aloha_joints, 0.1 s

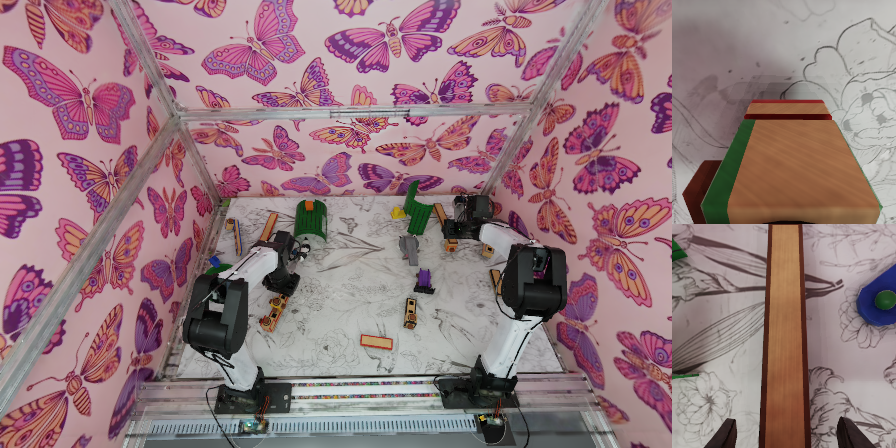R joints -7 114 80 -19 -4 -5, 506 -354 73, 60 0 -80, -1 -100 0, 57. L joints -12 100 63 -53 0 9, 294 240 34, 1 -1 -100, -35 -94 0, 31. Camera -105 73 888, 62 0 -78, -2 -100 -1
[-0.207, 1.739, 1.105, -0.922, -0.002, 0.148, 0.33, -0.114, 1.982, 1.392, -0.334, -0.061, -0.090, 0.60]

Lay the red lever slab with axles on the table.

[-0.205, 1.740, 1.102, -0.937, -0.005, 0.143, 0.00, -0.114, 1.982, 1.392, -0.334, -0.061, -0.090, 0.61]
